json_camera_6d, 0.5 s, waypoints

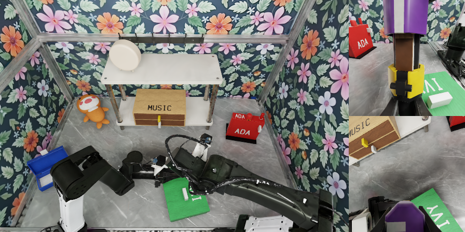R 55 162 728, -8 -6 99, 90 42 10, 37. L 13 233 812, 99 7 8, 0 76 -65, 21. Camera 883, 1 -64 -76
{"right": {"position": [0.055, 0.162, 0.728], "rotation": [0.426, -0.905, -0.014, 0.901, 0.422, 0.100], "gripper": 0.037}, "left": {"position": [0.013, 0.233, 0.812], "rotation": [0.111, -0.650, -0.752, -0.002, 0.757, -0.654], "gripper": 0.021}}

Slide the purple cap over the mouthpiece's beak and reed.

{"right": {"position": [0.046, 0.171, 0.742], "rotation": [0.428, -0.904, -0.012, 0.900, 0.425, 0.102], "gripper": 0.032}, "left": {"position": [0.013, 0.233, 0.811], "rotation": [0.111, -0.650, -0.752, -0.003, 0.757, -0.654], "gripper": 0.010}}
